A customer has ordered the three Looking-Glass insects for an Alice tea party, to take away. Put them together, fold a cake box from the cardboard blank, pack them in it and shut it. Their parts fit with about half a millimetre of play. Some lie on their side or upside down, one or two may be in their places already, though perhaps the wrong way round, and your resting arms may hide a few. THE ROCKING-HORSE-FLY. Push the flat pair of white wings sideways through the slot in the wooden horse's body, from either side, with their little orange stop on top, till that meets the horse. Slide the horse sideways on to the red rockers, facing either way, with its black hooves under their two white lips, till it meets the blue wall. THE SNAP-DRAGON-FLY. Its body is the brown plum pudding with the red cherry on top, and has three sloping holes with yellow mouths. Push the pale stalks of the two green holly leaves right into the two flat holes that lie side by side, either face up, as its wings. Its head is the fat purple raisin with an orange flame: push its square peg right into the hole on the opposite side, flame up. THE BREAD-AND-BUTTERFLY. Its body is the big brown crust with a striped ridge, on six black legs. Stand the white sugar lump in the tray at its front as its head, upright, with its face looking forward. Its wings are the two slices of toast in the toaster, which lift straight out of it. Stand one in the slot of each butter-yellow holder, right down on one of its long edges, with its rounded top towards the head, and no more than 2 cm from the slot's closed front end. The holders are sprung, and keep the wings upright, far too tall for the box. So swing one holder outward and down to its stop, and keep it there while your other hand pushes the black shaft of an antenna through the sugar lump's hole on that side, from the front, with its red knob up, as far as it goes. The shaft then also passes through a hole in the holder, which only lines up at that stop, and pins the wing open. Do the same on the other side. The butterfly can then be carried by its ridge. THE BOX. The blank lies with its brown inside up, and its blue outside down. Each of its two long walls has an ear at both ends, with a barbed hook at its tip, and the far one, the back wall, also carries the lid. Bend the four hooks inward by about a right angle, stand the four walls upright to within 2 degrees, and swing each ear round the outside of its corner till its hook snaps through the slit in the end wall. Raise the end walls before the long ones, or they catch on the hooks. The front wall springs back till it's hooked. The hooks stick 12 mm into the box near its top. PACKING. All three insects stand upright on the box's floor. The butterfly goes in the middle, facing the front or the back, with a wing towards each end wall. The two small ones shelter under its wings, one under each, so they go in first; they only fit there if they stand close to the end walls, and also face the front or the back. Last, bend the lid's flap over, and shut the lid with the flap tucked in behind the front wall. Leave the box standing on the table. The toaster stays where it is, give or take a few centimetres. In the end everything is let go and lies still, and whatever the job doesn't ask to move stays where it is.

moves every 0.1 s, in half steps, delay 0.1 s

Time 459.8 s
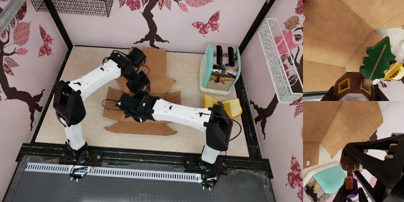C560 R495683361512553584435440547017 L494693371544590503577461550048

R496512506494502502500 L521496454481510491500
R496510506494502502500 L519496460483508491500
R496510506494502502500 L517498465485508493500
R497508508 L512498471488506495500
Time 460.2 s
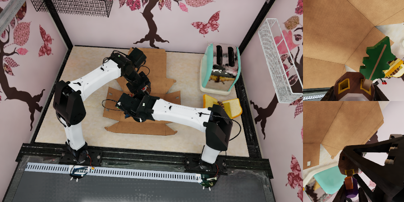C560 R495684361512554583435441547017 L495693369546589499577461550048

R495506508 L510498475490506497500
R495504508 L510498479492504497500
R495504510 L510498479492504497500
R497504510 L510498479492504497500
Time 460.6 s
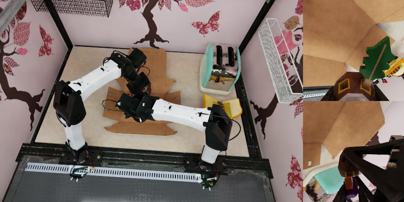C560 R495684360512554583434442548017 L495693368546589498577461550048

R495504510 L510498479492504497500
R495504510 L511498481492504497500
R495504510 L511498481492504497500
R495504510 L510498479492504497500
R495504510 L510498479492504497500
R495502508 L511498481492504497500
R496500506 L511498481492504497500
R496498504 L511498481492504497500
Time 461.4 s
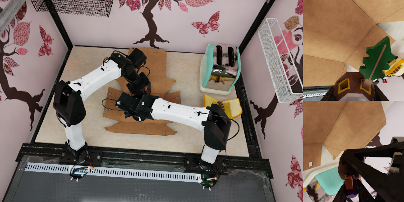C560 R495685361512556582435442549017 L495693368546589498577462551048

R496498504 L511498481492504497500
R496498504 L511498481492504497500
R498496504 L511498481492504497500
R496496504 L511496483494504494500
R496496504 L511494485496504494500
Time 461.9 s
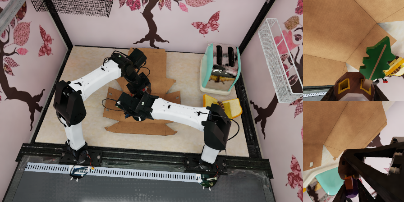C560 R495685361512556582434443549017 L495694368546589497577462551048

R496494506504502506500 L511494487496504494500
R496494506504500506500 L509494485496504496500
R496494504 L507498489
R496494504 L502502500500500498500
R496494506 L500504506500500500500
R496494504 L500504504
R496494506 L500504502
R496494506504502504500
R496494504504502504500
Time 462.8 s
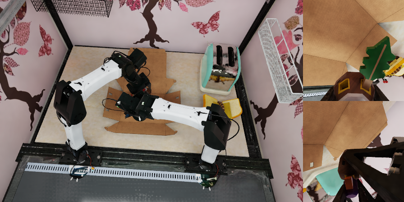C560 R495686361512557581435443550017 L495694368545589496577463551048

R496492506504502504500
R496492506504500504500
R496492506504500504500
R496490504504500504500
R496490504504500504500
R496490504504500504500
R496490504504500504500
R496490504504500506500
R496490506504500506500
R496490504504500504500
R498490500502502506508
R500488496500502506500
R501488492498504506500
R503486490496504506500
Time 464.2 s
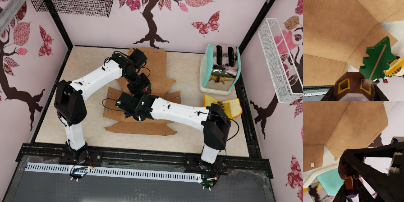C560 R495686361513557581435443551017 L495694368546589496577463551048

R505486486494504506500 L498500504
R507488485492502507500 L496500504
R505490488494502504500 L496500504
R505494490 L496500504
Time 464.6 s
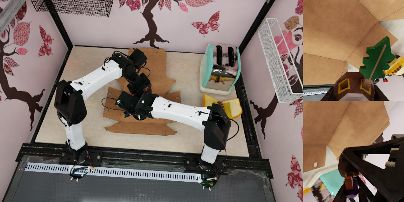C560 R496685360513560579438443553017 L496694367546589495577463551048

R505494490 L498500506
R505496492 L498500506
R505496492 L498500504
R505494492 L498498504
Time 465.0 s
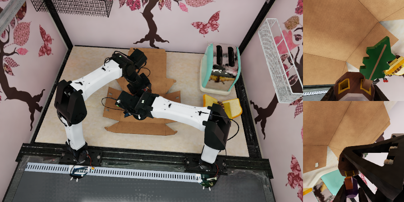C560 R496685360513561579439442554017 L496694367546589495577463551048

R505494492 L498498506
R505494492 L496498506
R505494492 L496498506
R505494492 L498498504
R506494494 L498498504
R506494496 L498498504
R506494496 L496498506
R506494496 L496498506
